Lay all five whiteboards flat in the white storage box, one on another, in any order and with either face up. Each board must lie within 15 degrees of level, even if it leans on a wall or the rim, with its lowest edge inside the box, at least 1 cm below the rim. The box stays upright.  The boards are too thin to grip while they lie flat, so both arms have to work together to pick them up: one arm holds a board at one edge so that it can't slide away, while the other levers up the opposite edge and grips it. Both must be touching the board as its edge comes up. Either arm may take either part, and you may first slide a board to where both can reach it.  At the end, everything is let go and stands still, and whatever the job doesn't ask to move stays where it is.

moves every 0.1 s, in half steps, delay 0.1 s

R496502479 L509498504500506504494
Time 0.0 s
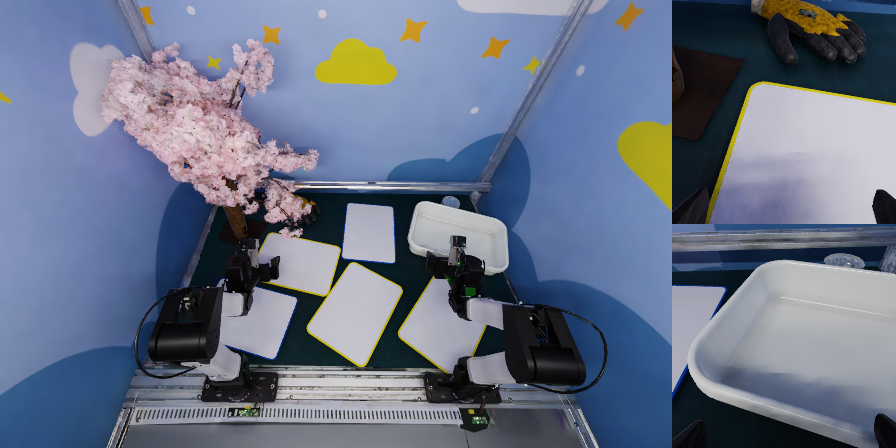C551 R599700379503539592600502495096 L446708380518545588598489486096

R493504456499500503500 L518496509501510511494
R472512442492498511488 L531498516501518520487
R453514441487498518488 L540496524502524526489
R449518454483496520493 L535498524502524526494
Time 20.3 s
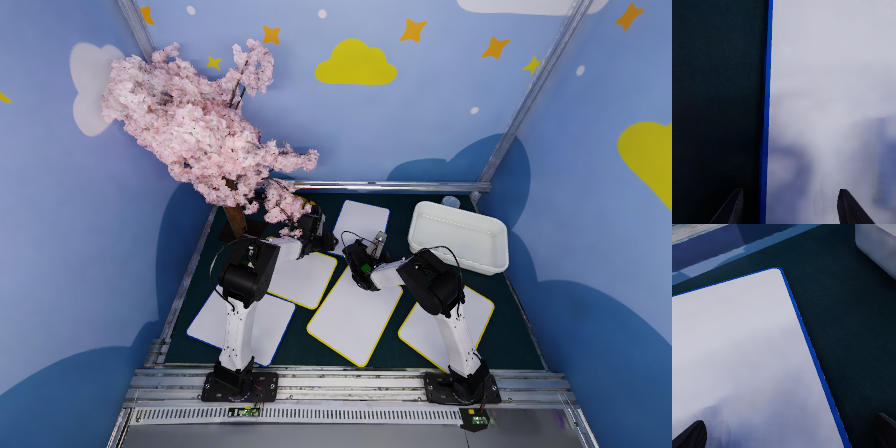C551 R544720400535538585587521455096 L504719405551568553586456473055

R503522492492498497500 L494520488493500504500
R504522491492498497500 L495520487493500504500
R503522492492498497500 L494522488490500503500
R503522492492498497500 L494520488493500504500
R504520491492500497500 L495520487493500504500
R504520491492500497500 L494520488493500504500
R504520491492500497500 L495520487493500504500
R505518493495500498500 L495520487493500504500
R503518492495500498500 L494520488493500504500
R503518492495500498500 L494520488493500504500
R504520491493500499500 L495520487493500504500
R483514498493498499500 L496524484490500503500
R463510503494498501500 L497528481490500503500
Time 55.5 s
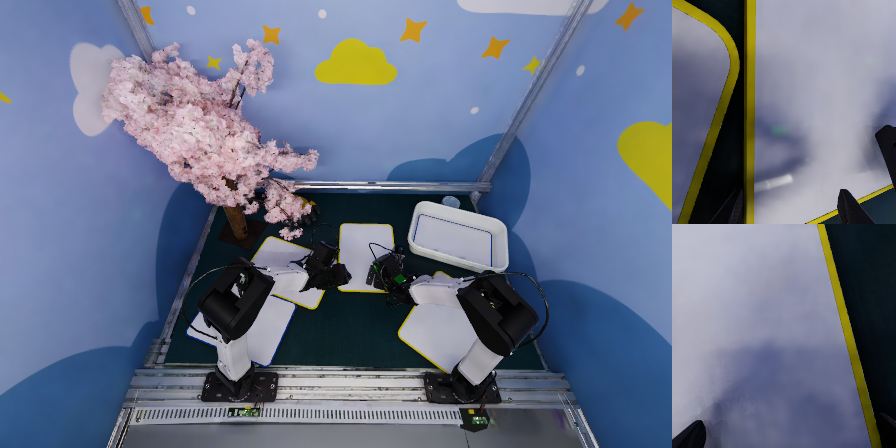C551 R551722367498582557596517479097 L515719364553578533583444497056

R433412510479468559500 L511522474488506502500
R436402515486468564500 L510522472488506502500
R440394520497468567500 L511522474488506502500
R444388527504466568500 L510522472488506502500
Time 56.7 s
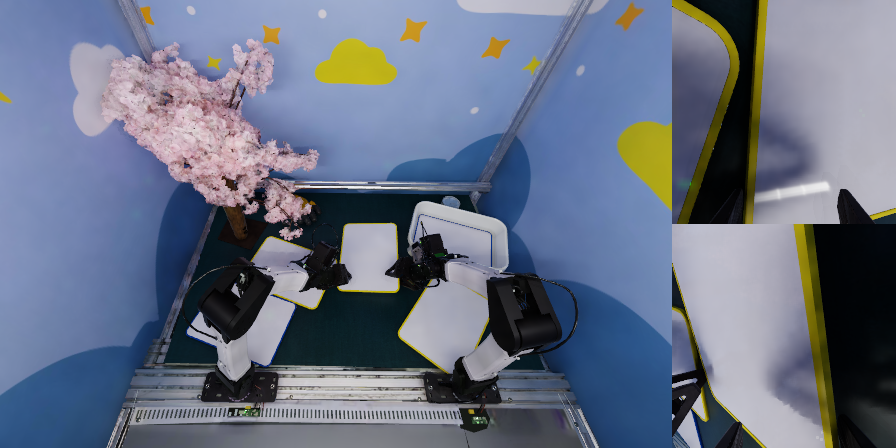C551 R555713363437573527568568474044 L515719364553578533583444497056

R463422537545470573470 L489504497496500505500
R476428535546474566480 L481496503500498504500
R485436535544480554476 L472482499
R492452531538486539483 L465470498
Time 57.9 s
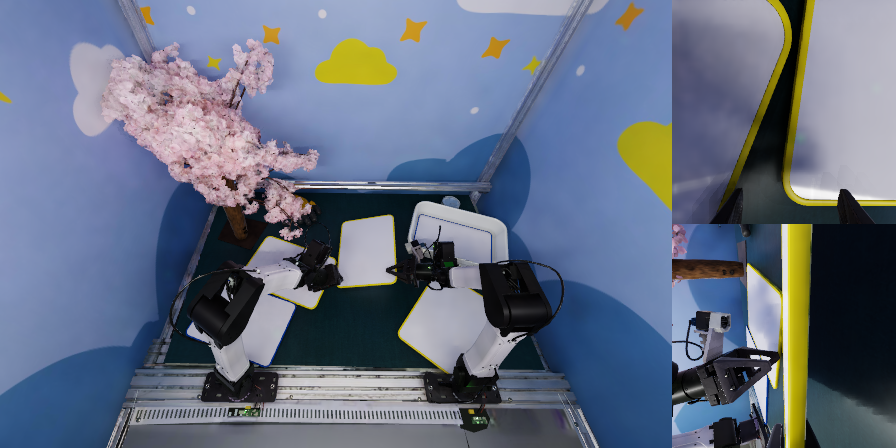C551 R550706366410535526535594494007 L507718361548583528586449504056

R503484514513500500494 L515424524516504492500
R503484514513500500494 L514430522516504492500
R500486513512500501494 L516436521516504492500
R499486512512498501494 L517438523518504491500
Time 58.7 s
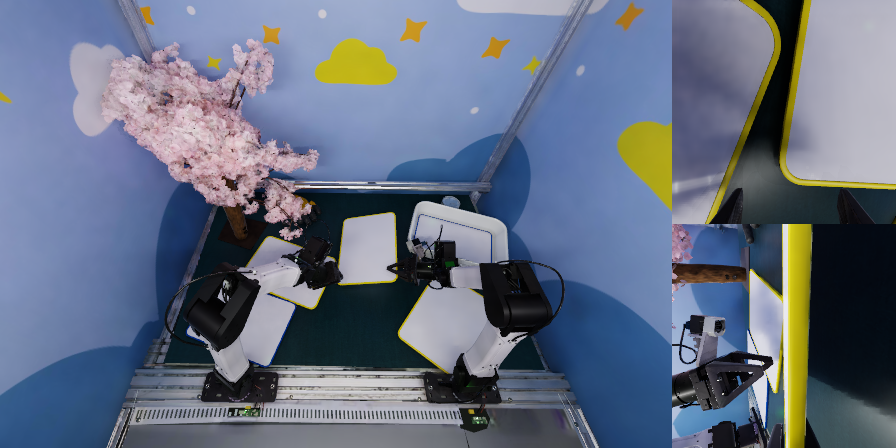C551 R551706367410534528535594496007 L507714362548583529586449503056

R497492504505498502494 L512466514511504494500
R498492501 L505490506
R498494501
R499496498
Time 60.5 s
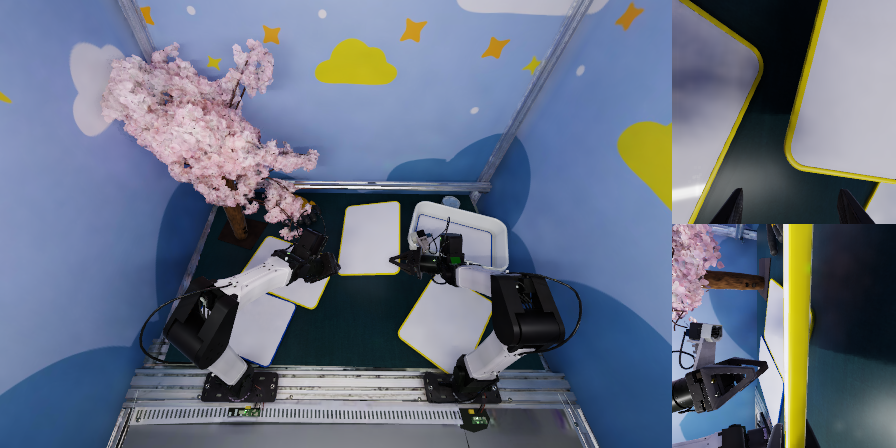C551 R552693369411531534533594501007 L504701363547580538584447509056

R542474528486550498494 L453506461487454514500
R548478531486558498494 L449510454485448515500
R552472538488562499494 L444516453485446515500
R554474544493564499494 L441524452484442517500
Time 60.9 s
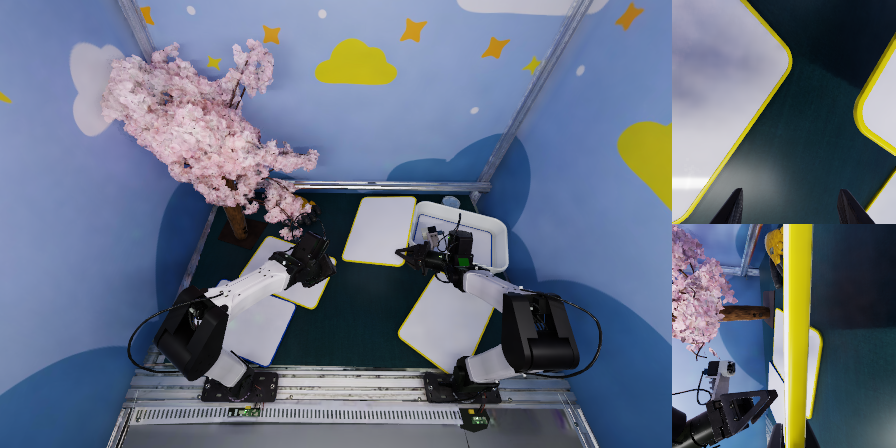C551 R556685372420532551532594490007 L499699359535583543582451530056

R557478545494564501494 L438530451484442517500
R559484544496566500494 L440532450484440517500
R562484545496566500494 L437534449487440518500
R562484545497568499494 L437536449487440518500
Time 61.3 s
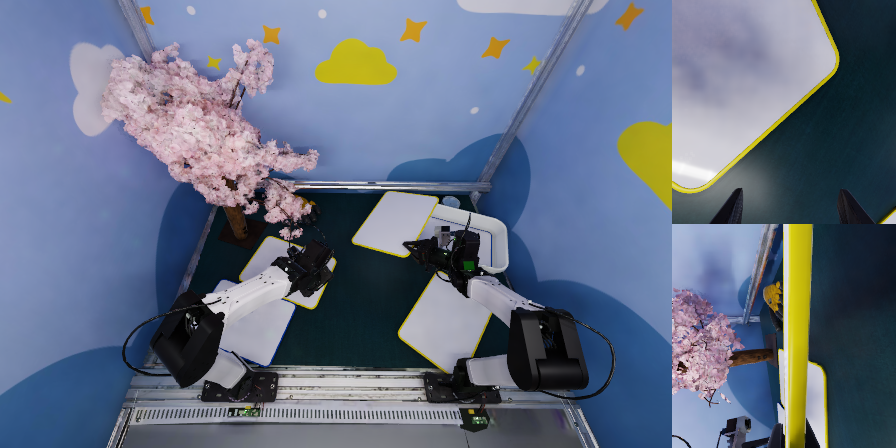C551 R563682377436534569528594479007 L495702354520588543574458552056

R559482544500568500494 L436540450487440518500
R561482543502568499494 L436548450488440520500
R564482541502568499494 L435556448488440520500
R568482539502570499494 L442568454488450520500
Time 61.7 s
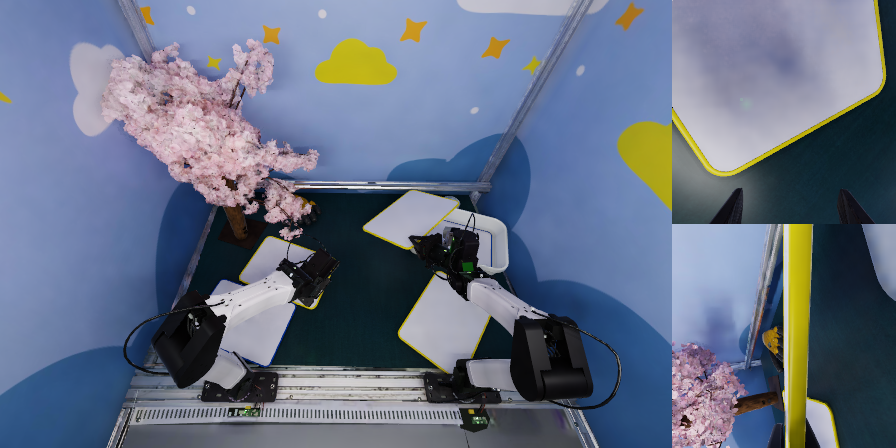C551 R569680382456537582523593470007 L490707349506591542561463571056

R569478541504570500494 L446574461490458519500
R571472542506572499494 L456554471495472516500
R572466543508572498494 L464532478498482513500
R573466545508572498494 L473514487501488511500
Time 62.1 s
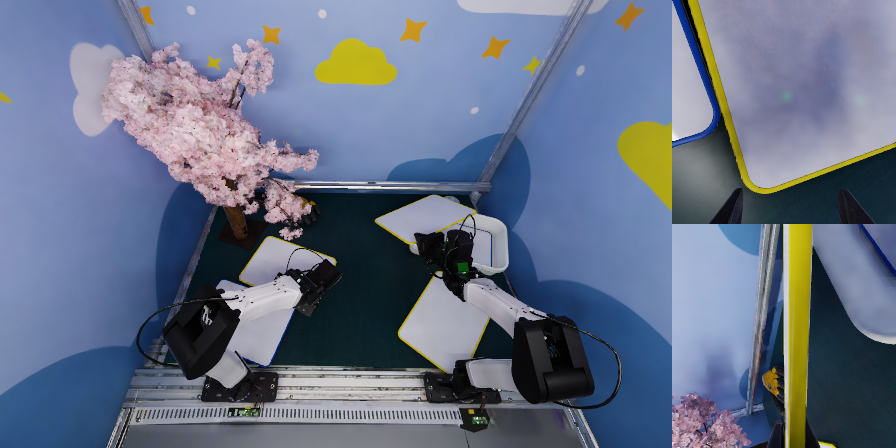C551 R574680386475539589516592464007 L487715345497593537552469580056

R574476543506572499494 L476510488501492511500
R576490537502574499494 L475512486499494512500
R577494532502574499494 L474512484498494513500
R577496530502574499494 L474512484498496513500
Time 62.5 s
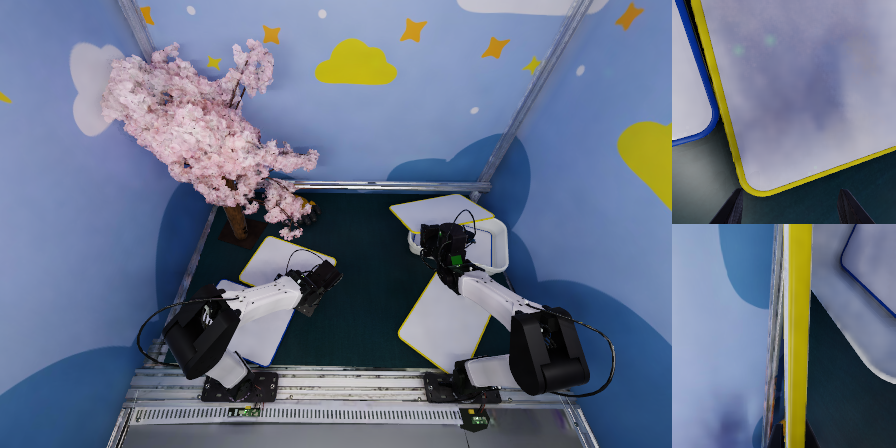C551 R581678393502538593506592462007 L486715346496592539549468581056

R576496525501574497494 L479508486498496510500
R564498514501560497494 L486506491498498505500
R560502507500554496494 L493502495
R556506503500550496494
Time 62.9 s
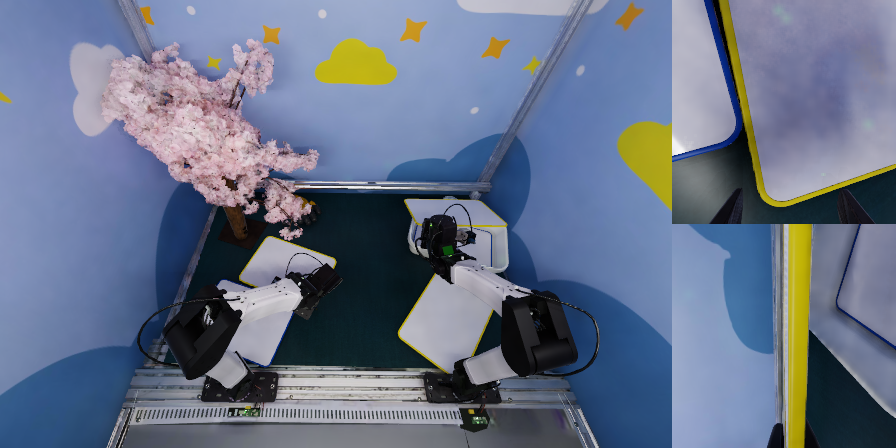C551 R587677397522538590497593462007 L484716344492592538549470582056

R552508504500548496494
R547508503500544496494
R542510498500540496494
R539512498499538494494
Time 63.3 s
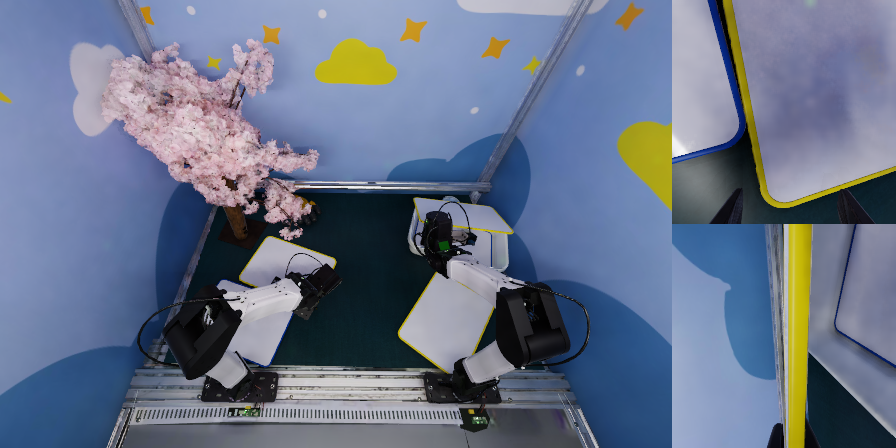C551 R591678399534538586491592463007 L483716344491592538549471582056

R537516497499536494494
R534516496499532494494
R529512491498528492494
R527506491498524492494
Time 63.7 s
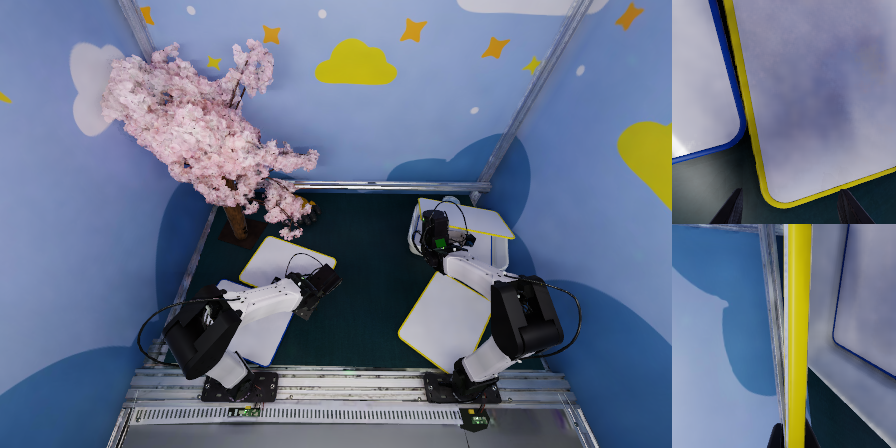C551 R593680400540538583488592463007 L483716344491592538549471582056

R524500490499522494494
R522500491499520494494
R521504489498520492494
R523504488498520492494
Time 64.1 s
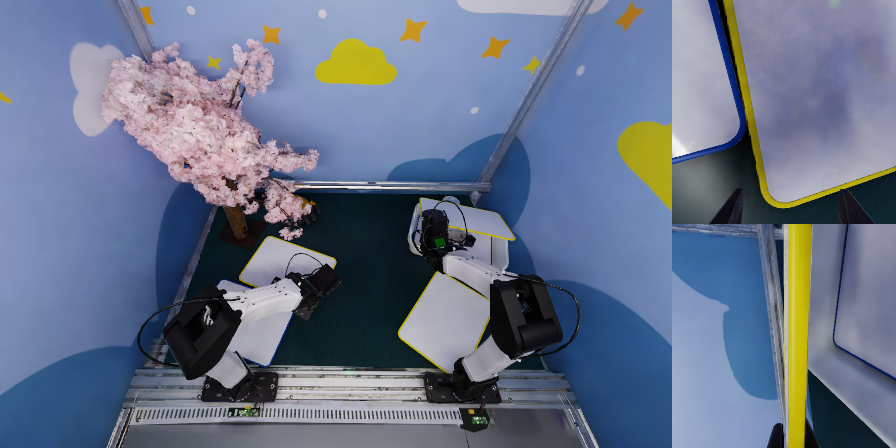C551 R593680400541538583487592464007 L483716344492592538549471582056

R521504489498518492494
R521502489499516494494
R519498493499512494494
R513496495500508496494
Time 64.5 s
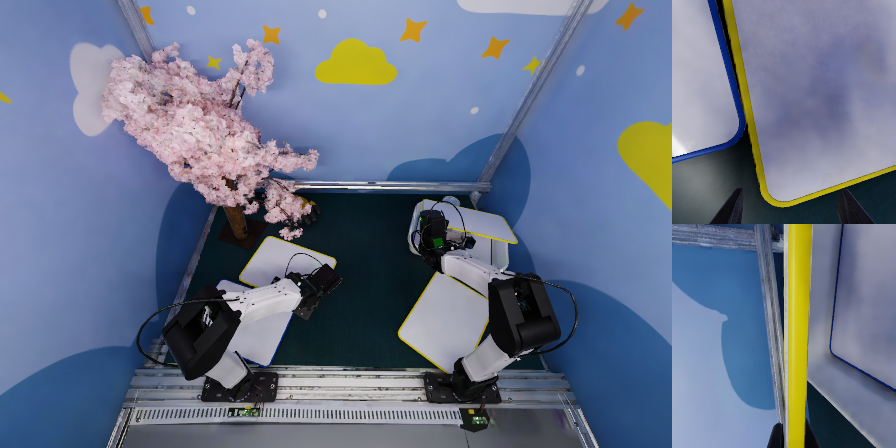C551 R595681399546538580488592463007 L483716344492592538549470582056

R507498496
hold
hold
hold
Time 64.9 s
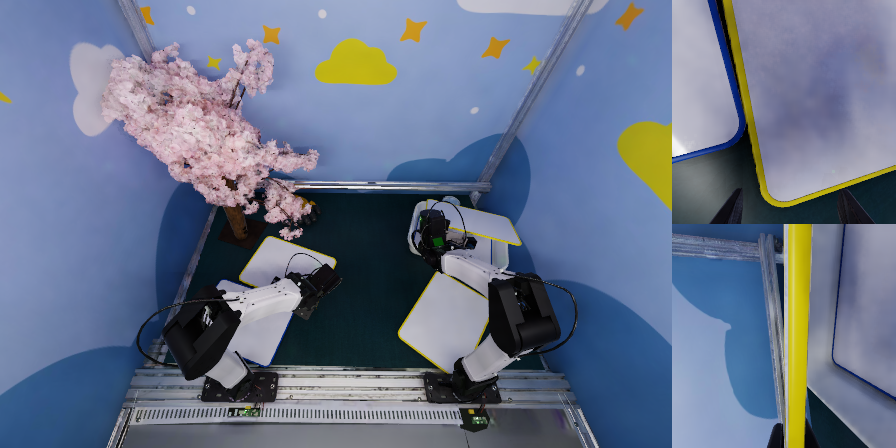C551 R596680399549537579488593464007 L483716344492592538549470582056

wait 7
R488522504
R480542508
R481570507
R492588502
R504564498
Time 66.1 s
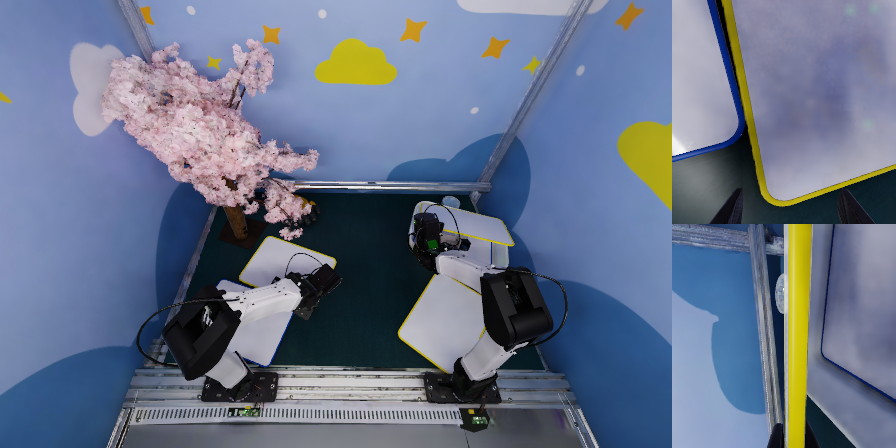C551 R593687400548539579490592461007 L484716344492592538549470582056

R507554501508504503494
R505544506513504502494
R505542506513504502494
R506542503510504502494
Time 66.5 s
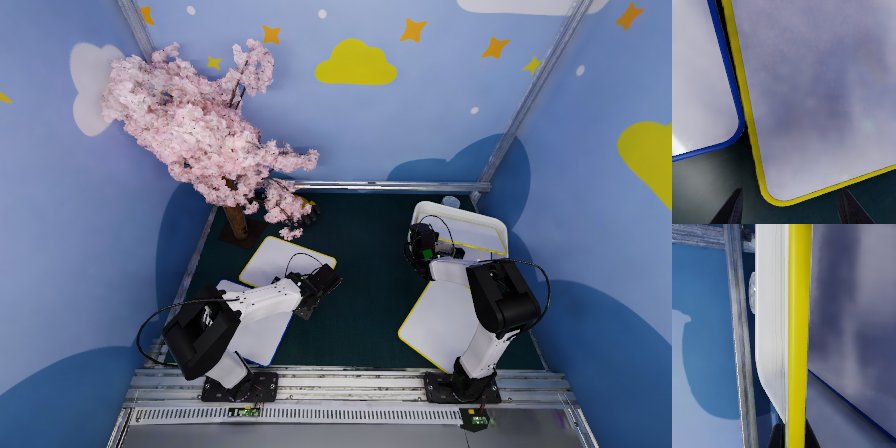C551 R593701399548540578490591460007 L484716344492592538549470582056

R506516503501504506516
R506500503490504512516
R506496503476504519529
R502494504466502525517
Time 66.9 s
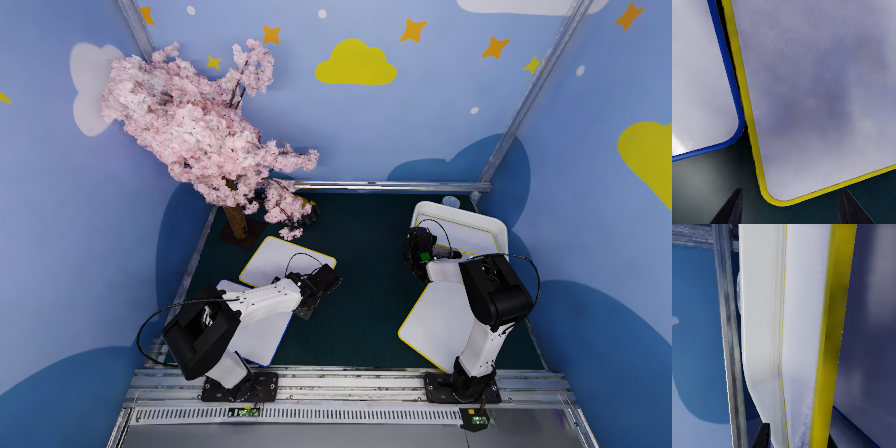C551 R593703401548543577487590458029 L484716344492592538549470582056

R503492492458500528521
R501500479453500527513
R494504467461498520512
R491504457471498513506
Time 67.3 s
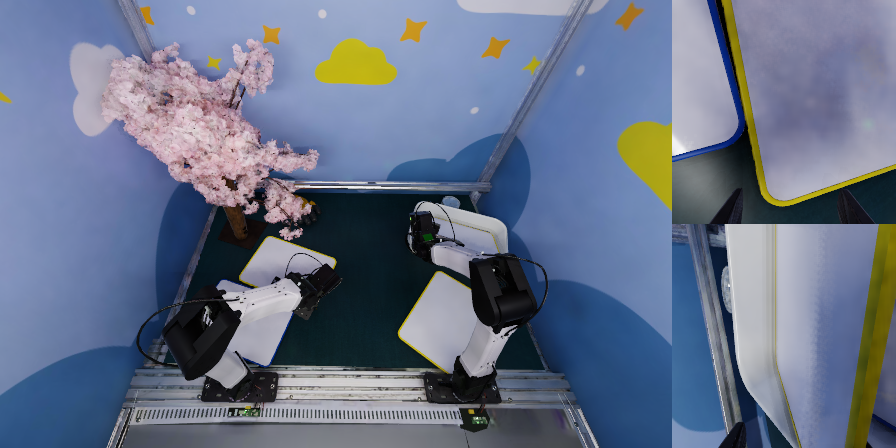C551 R593699403543556570479582447051 L484716344492592538549470582056

R491500453480498508510
R492486459487498505507
R487478462491498505510
R482474462494498501506
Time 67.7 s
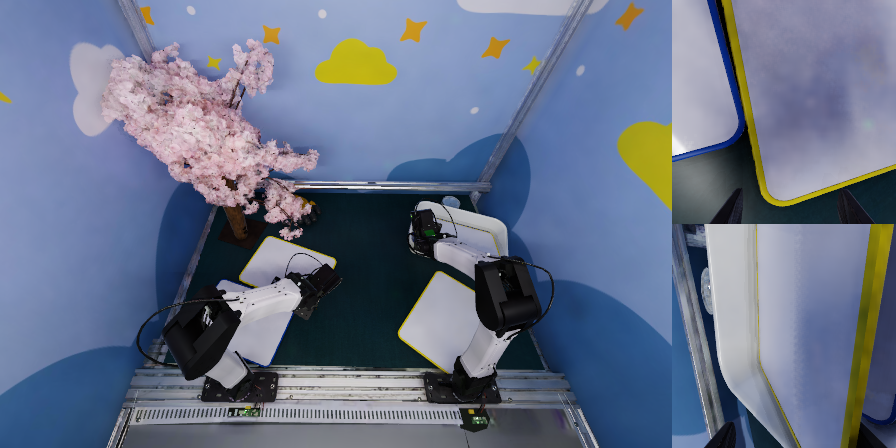C551 R592698399542564565478576439063 L484716344492592538549470582056

R480462457493496499500
R479450450492496497500
R483436446491498496500
R487424448491498496500
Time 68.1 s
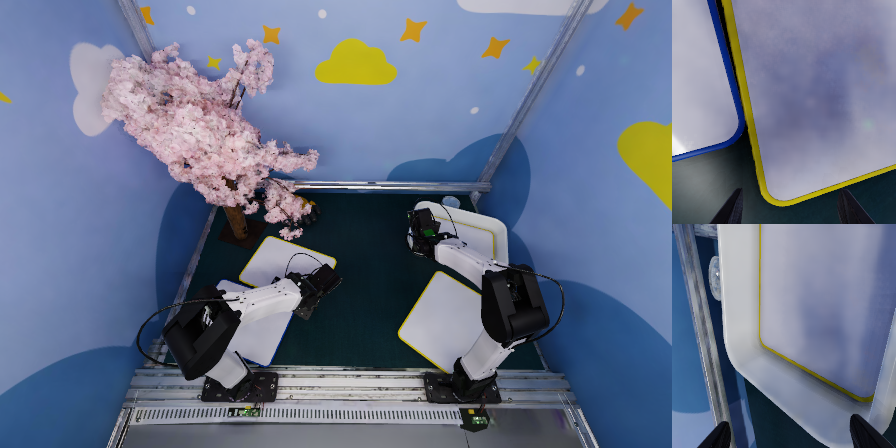C551 R587691394539564566482576437068 L484716344492592538549470582056

R497446459491502496500
R506474468492504497500
R511502474490504498500
R510512477490504498500
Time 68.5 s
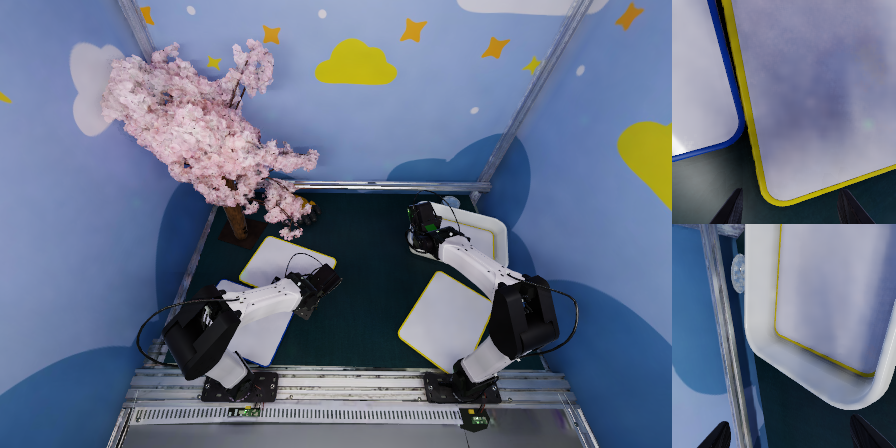C551 R585682392539563567484576437068 L484716344492592538549470582056

R509508482493504499500
R509508482493504499500
R508506485496504500500
R506502490
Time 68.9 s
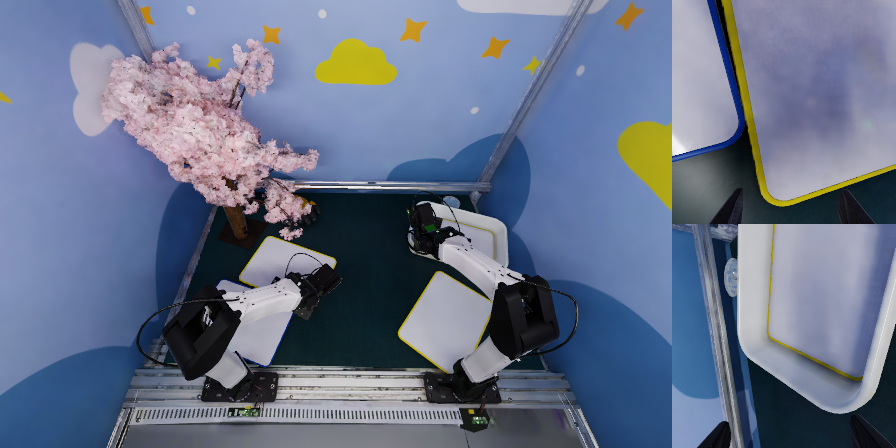C551 R586684390540565564484574435068 L484716344492592538549470582056

R503500494
R503500496
hold
hold
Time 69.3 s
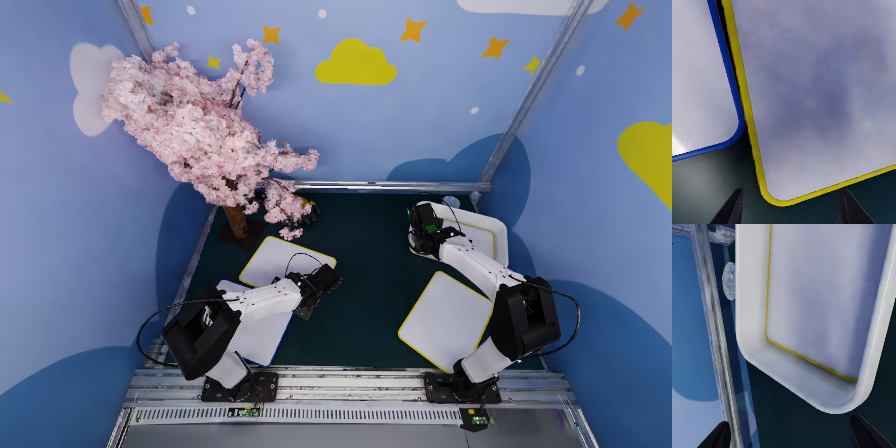C551 R586683389541565564483574435068 L484716344492592538549470582056

hold
hold
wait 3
R494516501499494498500 L496514502
R487530500501488497500 L495528503
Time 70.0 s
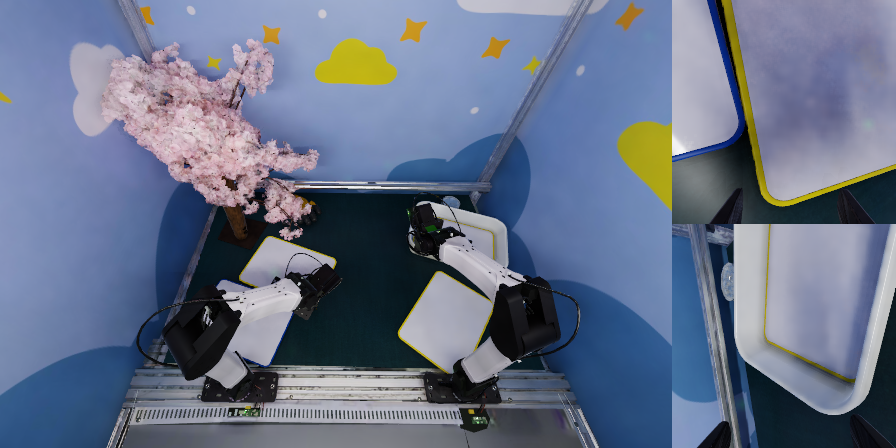C551 R586684389541565564483574435068 L484716344492592538549470582056

R470540502501472493500 L495538498498502501500
R450536508503458489500 L496542497496502502500
R434522516507448487500 L498532501
R428512522510444488500 L499522503
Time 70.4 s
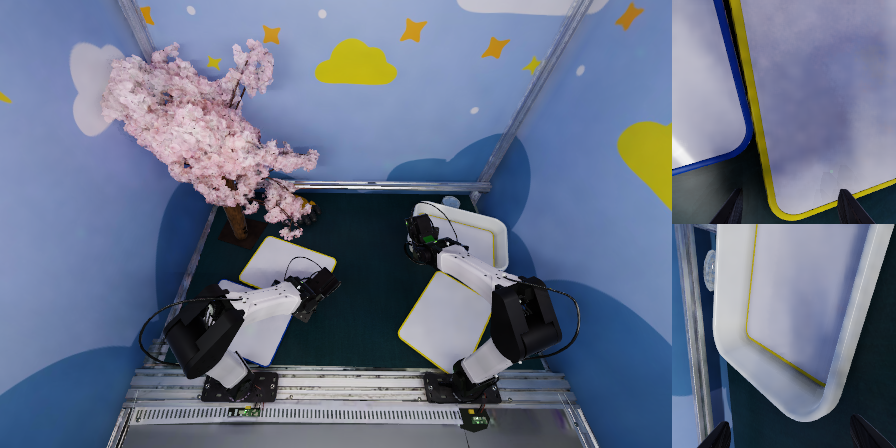C551 R583693386536565567497572431068 L483721343492592538549470582056

R426506523510442488500 L499514503
R426504523510440488500 L498512501
R424502519510440488500 L496512500
R423500517510438488500 L496512500
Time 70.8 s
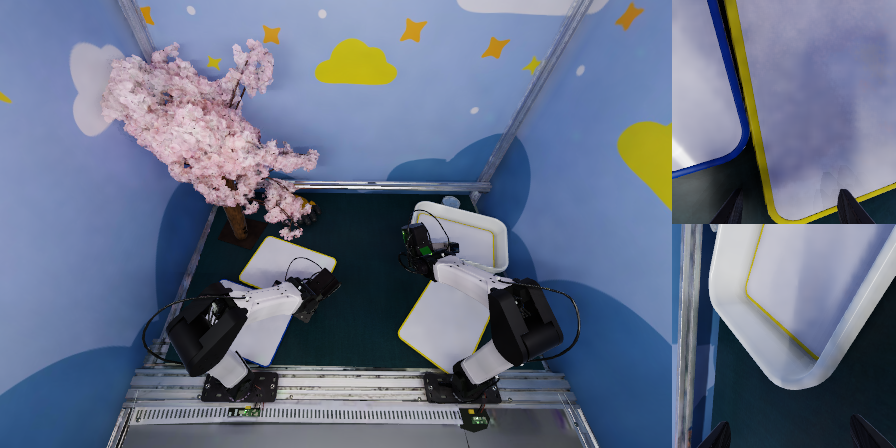C551 R575697387523563574519572433068 L484721343493592538550470581056

R422498518510438488500 L496508500
R421498517510438488500 L496508500
R420496515510438488500 L496508500
R419502513507438487500 L496508500
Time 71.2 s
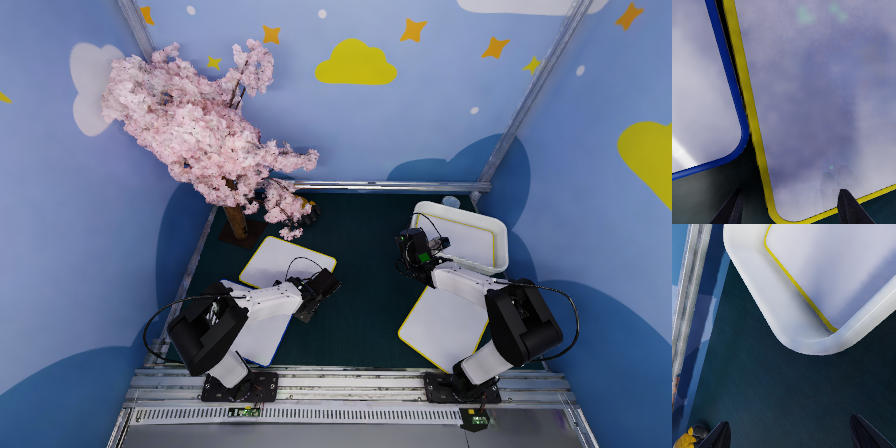C551 R567699387507561579540571442068 L484721343493592538550470581056

R420506510507438487500 L496508500
R420510510506436486500 L496508500
R420518506505436484500 L496508500
R419522504503436485500 L496508500
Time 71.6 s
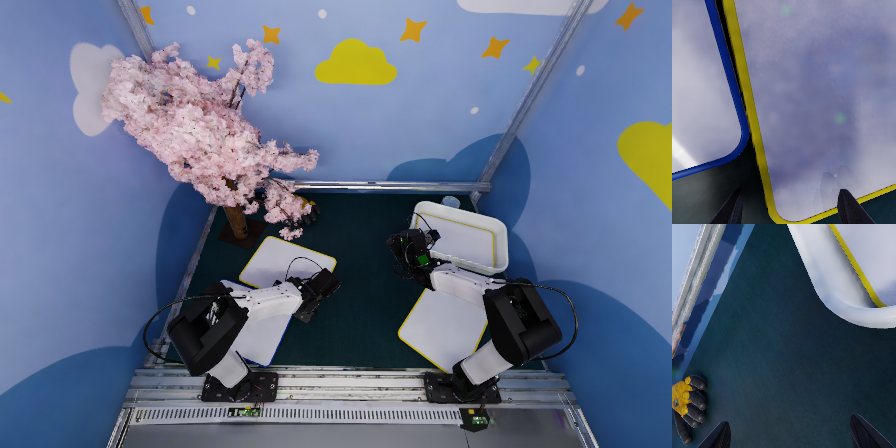C551 R560699388492560580555569454068 L484721343493592538550470581056

R419520504503436485495 L496508500
R419518504504436487495 L496508500
R419512504506436486500 L496508500
R414502509510436488500 L496508500
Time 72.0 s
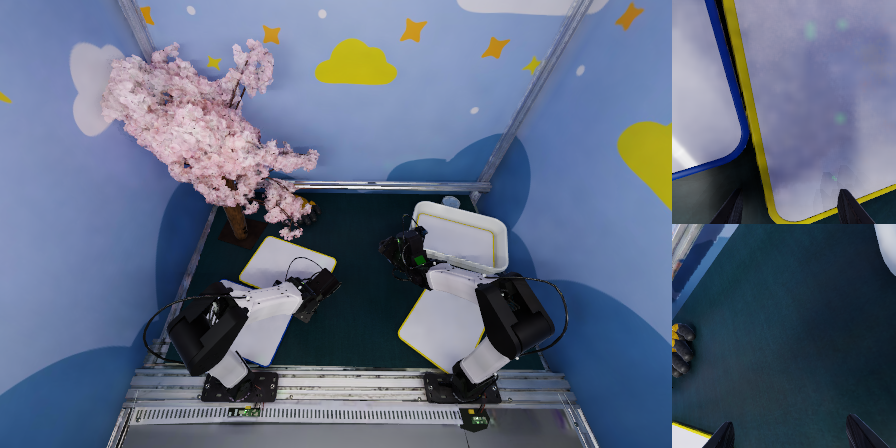C551 R552704386477563574571563469064 L484721343493592538550470581056

R413496511510436488500 L496508500
R415498510510436488500 L496508500
R417502505507436487500 L496508500
R419508500505436488500 L496508500
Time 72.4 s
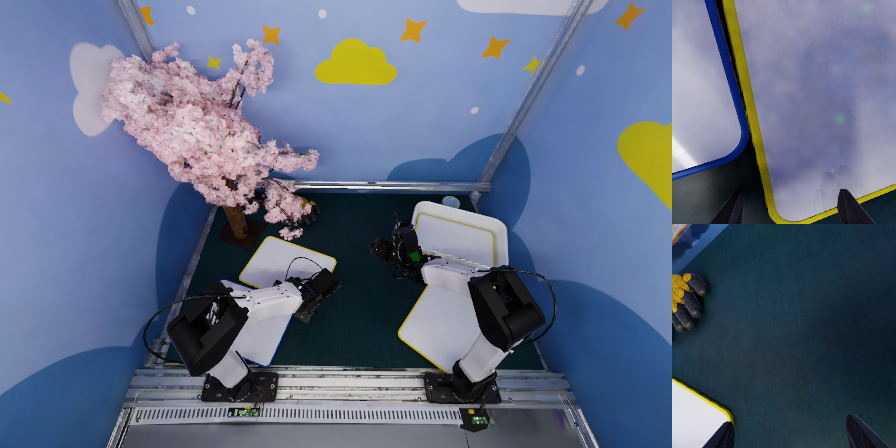C551 R542705387462564567582557493064 L484721343493592538550470581056

R419512497502434487500 L496508500
R420514494502434487500 L496508500
R421516492502436487500 L496508500
R422518489502436487500 L496508500
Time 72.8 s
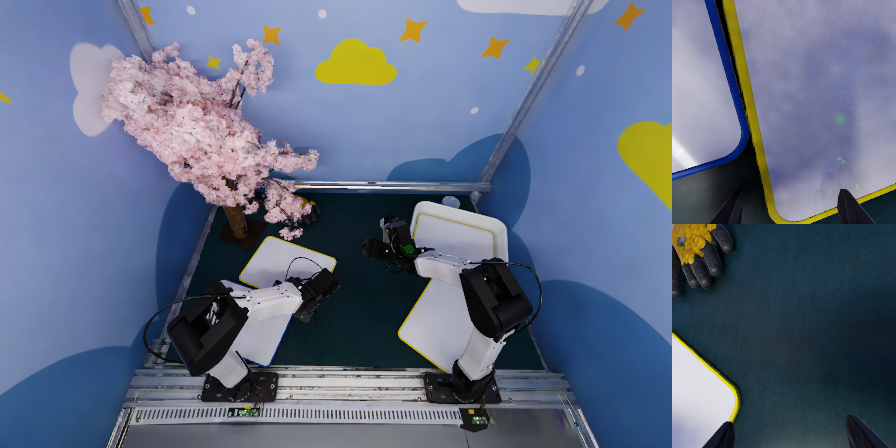C551 R533706388450566556585551515064 L484721343493592538550470581056

R424518488502436486500 L496508500
R426518487502436486500 L496508500
R427520486500436487500 L496508500
R428522483498436488500 L496508500
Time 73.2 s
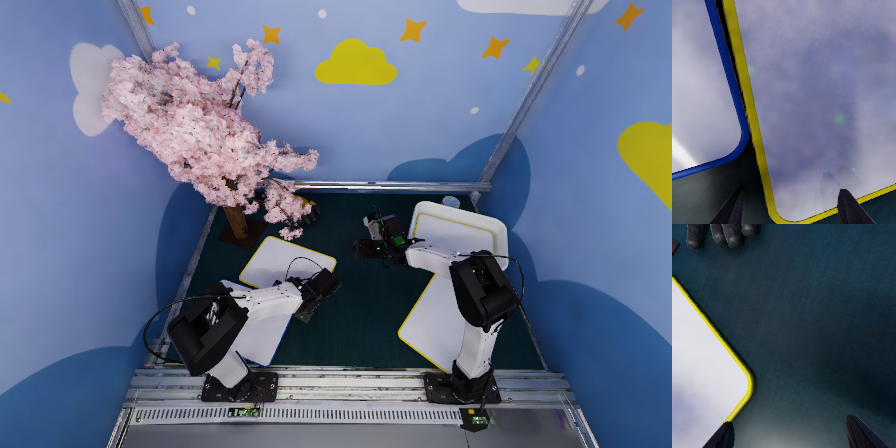C551 R524707388443570543582543538064 L484721343493592538550470581056

R431526480498436488500 L496508500
R432526477498436488500 L496508500
R432528474495436487500 L496508500
R432528474495436487500 L496508500
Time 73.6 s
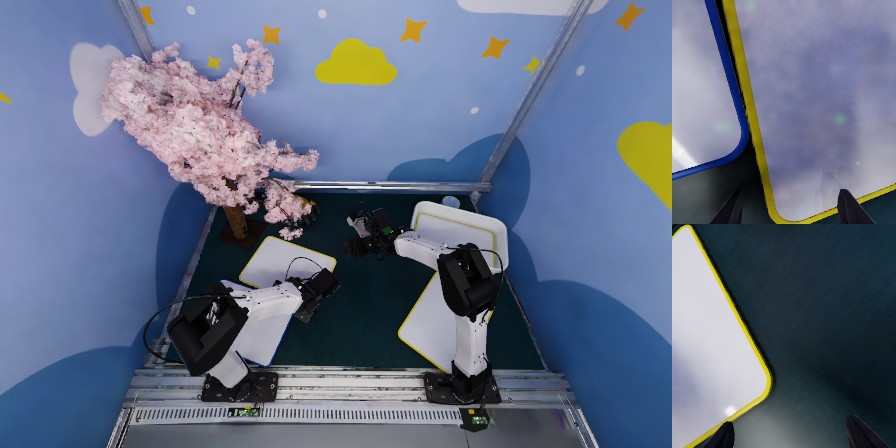C551 R516709388440575528572536559064 L484721343493592538550470581056

R436530472495436487500 L496508500
R440534471494436488500 L496508500
R440536468491438487500 L496508500
R442538467491438487500 L496508500
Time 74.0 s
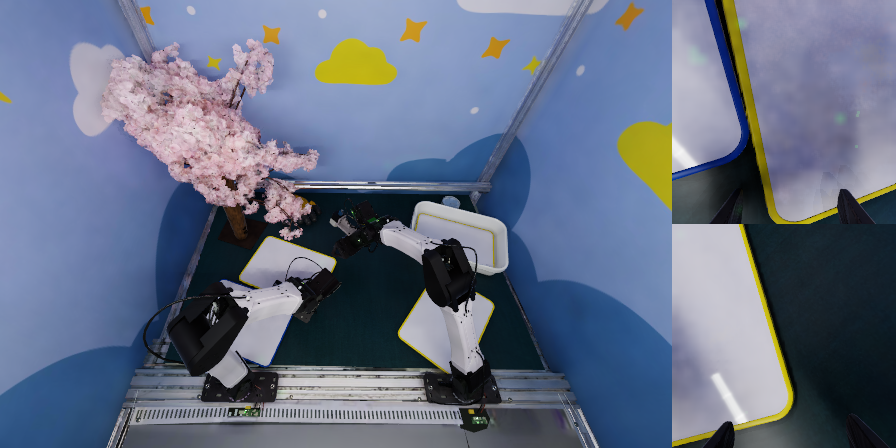C551 R507711389441580513557529577064 L484721343493592538550470581056

R453542461490446489500 L496508500
R464544460488454490500 L496508500
R480550461487468496500 L496508500
R486552469487478500500 L496508500
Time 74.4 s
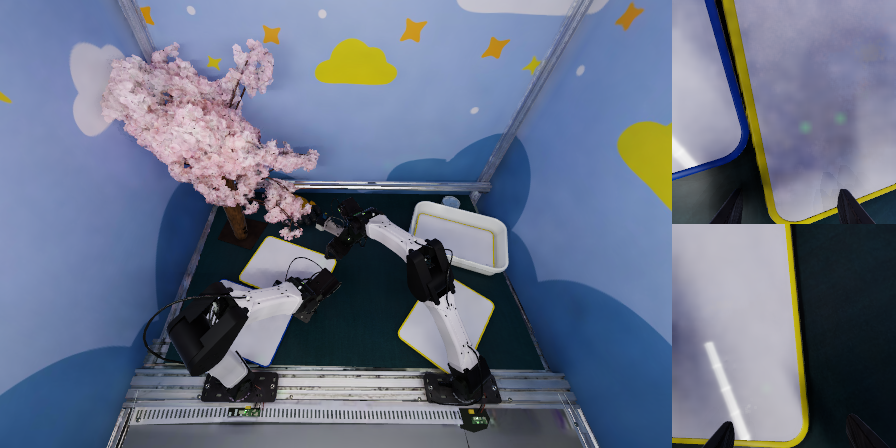C551 R501714387446584502542525587064 L484721343493592538550470581056

R490546472488486502500 L496508500
R490544476488488504500 L496508500
R490546476487490505500 L496508500
R491550478486492503500 L496508500
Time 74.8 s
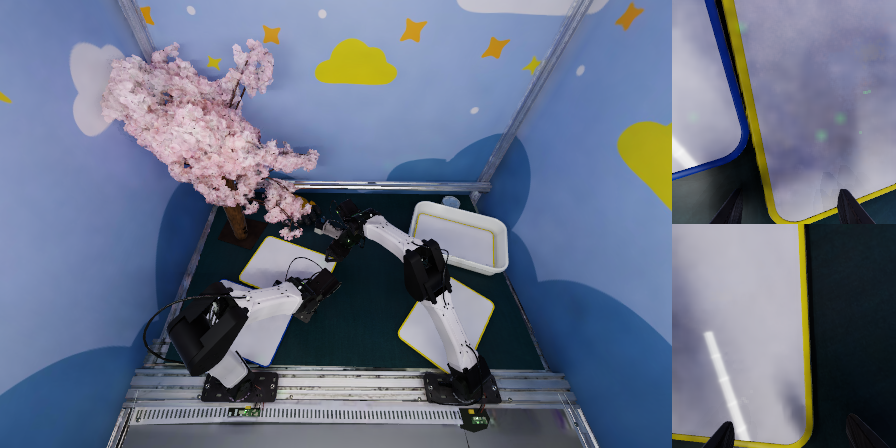C551 R502717386447585500540525588064 L484721343493592538550470581056

R489550479486494503500 L496508500
R490550480488494504500 L496508500
R490546480488494504500 L496508500
R489540483489494506500 L496508500
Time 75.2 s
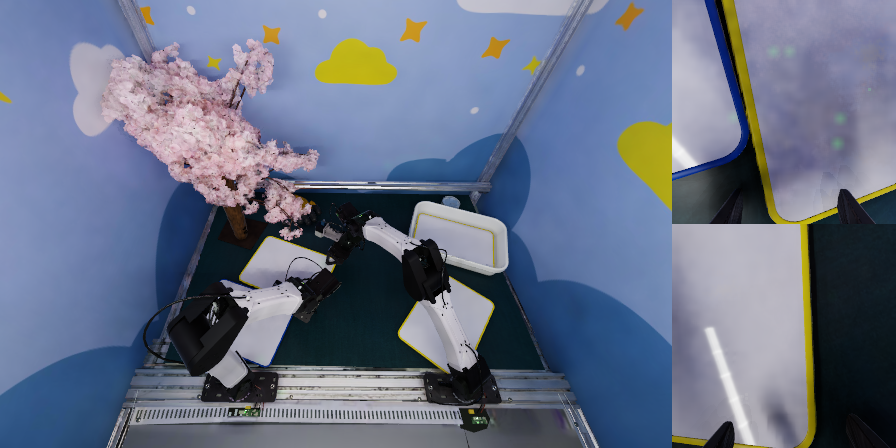C551 R503721385449586498540526588064 L484721343493592538550470581056

R486530487492494506500 L496508500
R486528487492494506500 L496508500
R485528485491494505500 L496508500
R486526487491494505500 L496508500
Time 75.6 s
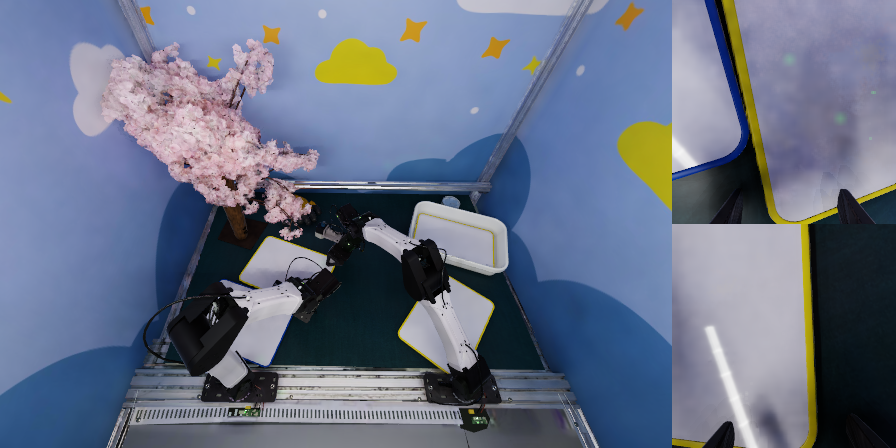C551 R503721385448586498540526588064 L484721343493592538550470581056

R486526487491494505500 L496508500
R486522487492494506500 L496508500
R489522488493496504500 L496508500
R494522488492496502500 L496508500
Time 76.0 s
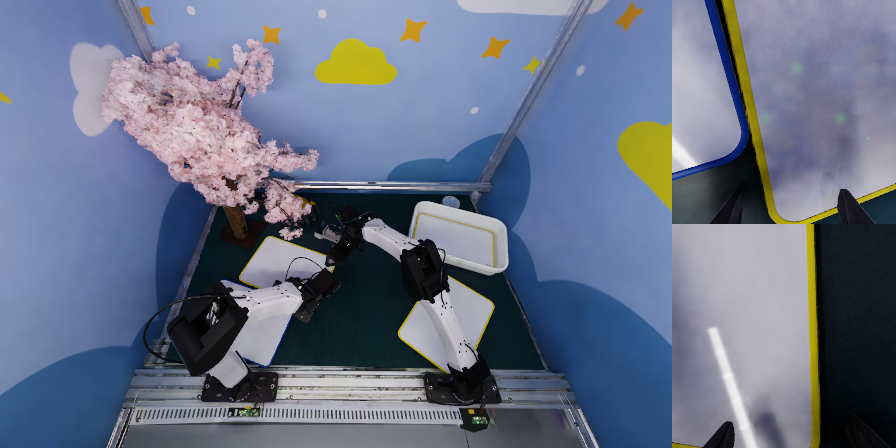C551 R502721385446584497538528588063 L484721343493592538550470581056

R498522488493498499500 L496508500
R500522487492498497500 L496508500
R502522487494500497500 L496508500
R502522487494500497500 L496508500
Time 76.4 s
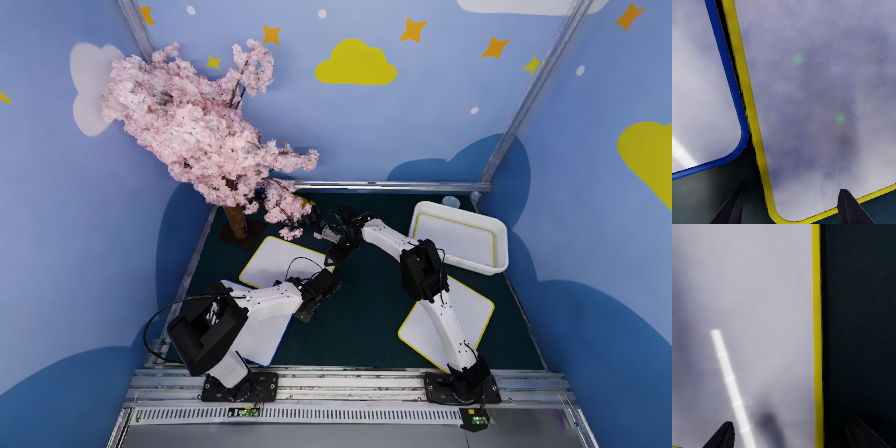C551 R501721385445583496537529588063 L484721343493592538550470581056

R505522488493500495500 L496508500
R503522489493500495500 L496508500
R503522489494500497500 L496508500
R504520491495500496500 L496508500
R506520490495500496500 L496508500
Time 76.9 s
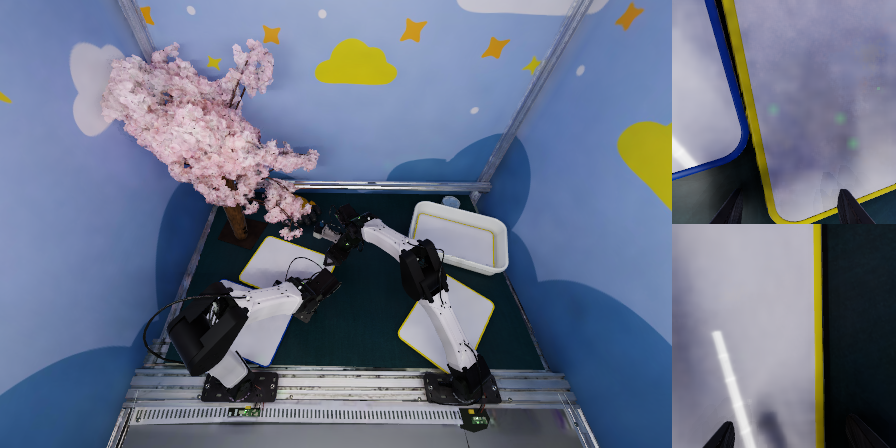C551 R500721385444583496536529589063 L484721343493592538550470581056

R506520490495500496500 L496508500
R506520490495500494500 L496508500
R506520490495500496500 L496508500
R506520490495500496500 L496508500
R499508485496498497500 L503500510498496501500
R492498480496496500500 L508492520503494501500
R483498468494494501500 L515488528504494500500
R477498456490492503500 L517484532507496496500
R482496444488494504500 L519478528509498495500
